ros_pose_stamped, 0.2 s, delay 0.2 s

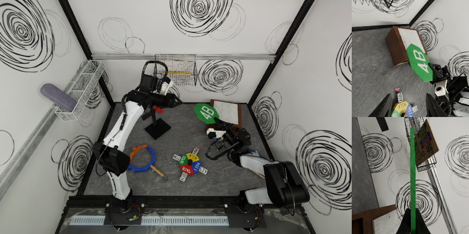R 382 -177 244, 85 51 12, 4 -28 96, 4. L 409 43 352, 35 -78 -51, -51 -62 59, 49. Camera -137 52 894, 64 -1 -77, 0 -100 1
right_pose: {position: {x: 0.3823, y: -0.1771, z: 0.2435}, orientation: {x: 0.399, y: 0.531, z: 0.694, w: 0.279}}
right_gripper: {position: 0.0037}
left_pose: {position: {x: 0.4087, y: 0.0432, z: 0.3520}, orientation: {x: 0.854, y: -0.166, z: 0.285, w: 0.403}}
left_gripper: {position: 0.0493}

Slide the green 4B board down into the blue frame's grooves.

right_pose: {position: {x: 0.3557, y: -0.1341, z: 0.2934}, orientation: {x: 0.275, y: 0.578, z: 0.762, w: 0.100}}
right_gripper: {position: 0.0000}
left_pose: {position: {x: 0.3831, y: 0.0310, z: 0.3513}, orientation: {x: 0.834, y: -0.022, z: 0.045, w: 0.550}}
left_gripper: {position: 0.0503}
